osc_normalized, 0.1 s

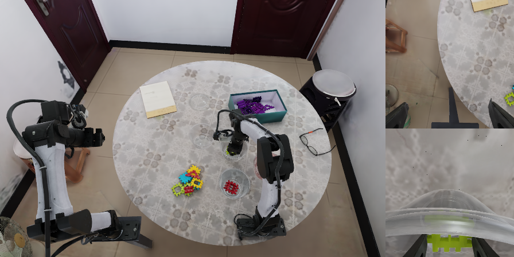R 360 -233 43, 1 8 -100, 95 -31 -2, 50. L 271 356 319, 47 -1 -88, 3 -100 3, 92. Camera -136 -34 980, 56 0 -83, -2 -100 -2

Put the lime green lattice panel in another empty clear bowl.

[0.031, 0.008, 0.064, 0.003, -0.043, 0.001, -0.38, 0.000, 0.000, 0.000, 0.000, 0.000, 0.000, -1.00]
